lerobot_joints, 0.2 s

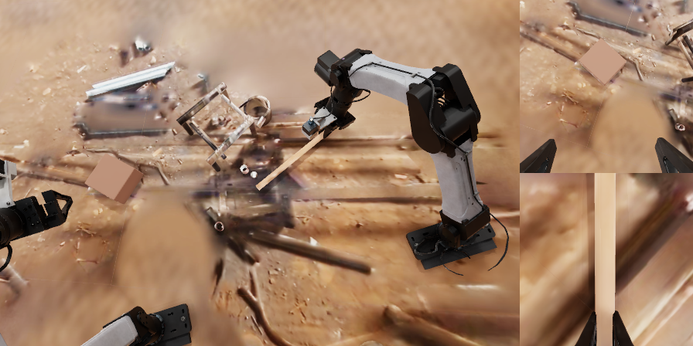R joints 18 130 98 -62 -24 -96, 374 -206 22, -18 37 -91, 92 39 -2, 15. L joints 12 76 97 -82 7 12, 281 439 310, 49 -2 -87, -2 -100 0, 94. Camera 3 -18 855, 35 3 -94, -28 -95 -14
{"right_j1.pos": 17.8, "right_j2.pos": 129.5, "right_j3.pos": 98.3, "right_j4.pos": -62.2, "right_j5.pos": -23.9, "right_j6.pos": -95.7, "right_grip.pos": 16, "left_j1.pos": 12.0, "left_j2.pos": 76.4, "left_j3.pos": 97.1, "left_j4.pos": -81.9, "left_j5.pos": 6.9, "left_j6.pos": 11.5, "left_grip.pos": 100}

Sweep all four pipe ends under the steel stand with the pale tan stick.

{"right_j1.pos": 17.8, "right_j2.pos": 129.4, "right_j3.pos": 98.5, "right_j4.pos": -62.3, "right_j5.pos": -24.8, "right_j6.pos": -95.8, "right_grip.pos": 0, "left_j1.pos": 12.0, "left_j2.pos": 76.4, "left_j3.pos": 97.1, "left_j4.pos": -81.9, "left_j5.pos": 6.9, "left_j6.pos": 11.5, "left_grip.pos": 100}
